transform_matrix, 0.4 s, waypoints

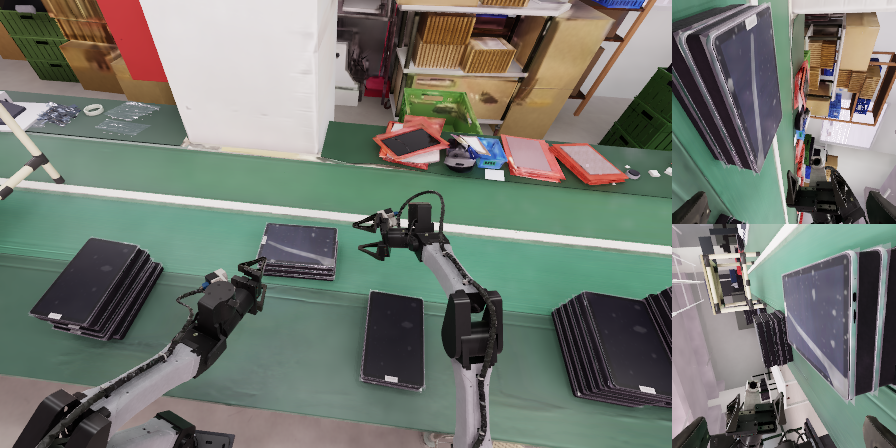R 532 -51 184, 13 95 -27, -9 -26 -96, 92. L 371 196 188, 93 -24 -28, 27 -7 96, 93. Camera -42 -14 890, 66 4 -75, 10 -99 3
right matrix: 0.987 -0.092 0.133 0.532 -0.153 -0.257 0.954 -0.051 -0.054 -0.962 -0.267 0.184; gripper: 0.092
left matrix: 0.253 0.272 0.929 0.371 0.968 -0.065 -0.244 0.196 -0.006 0.960 -0.279 0.188; gripper: 0.093

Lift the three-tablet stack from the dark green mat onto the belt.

done
